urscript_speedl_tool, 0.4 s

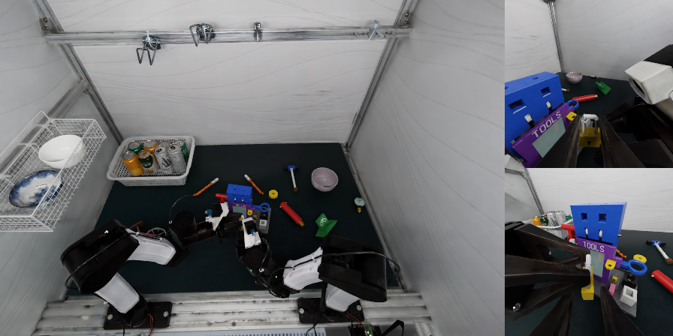R -34 760 370, -35 19 92, 94 6 35, 35. L -46 719 385, 94 4 35, 35 1 -94, 24. Camera 879, 0 76 65, 100 1 0

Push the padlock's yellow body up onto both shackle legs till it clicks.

speedl(in_tool([0.000, 0.000, 0.000, 0.00, 0.00, 0.00]), a=5) # right
rq_move(192) # right
speedl(in_tool([0.000, 0.000, 0.000, 0.00, 0.00, 0.00]), a=5) # left
rq_move(199) # left
